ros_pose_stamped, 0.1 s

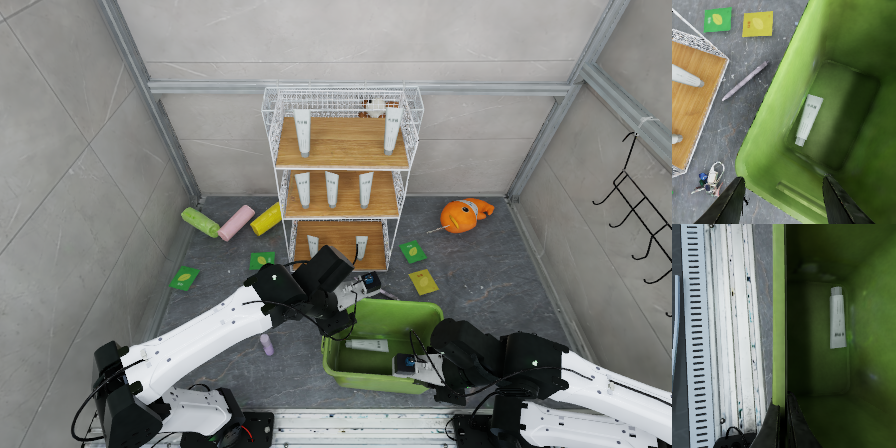R 70 -105 161, 11 50 -86, 99 -8 8, 3. L 196 43 216, 29 -44 -85, -93 -35 -14, 54. Camera -129 59 883, 65 1 -76, 1 -100 0
right_pose: {position: {x: 0.0704, y: -0.1046, z: 0.1606}, orientation: {x: -0.700, y: -0.662, z: -0.219, w: 0.150}}
right_gripper: {position: 0.0029}
left_pose: {position: {x: 0.1957, y: 0.0432, z: 0.2164}, orientation: {x: 0.780, y: -0.563, z: 0.256, w: 0.096}}
left_gripper: {position: 0.0545}

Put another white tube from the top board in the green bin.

right_gripper: {position: 0.0000}
left_pose: {position: {x: 0.2357, y: 0.0557, z: 0.2748}, orientation: {x: 0.807, y: -0.453, z: 0.371, w: 0.075}}
left_gripper: {position: 0.0548}
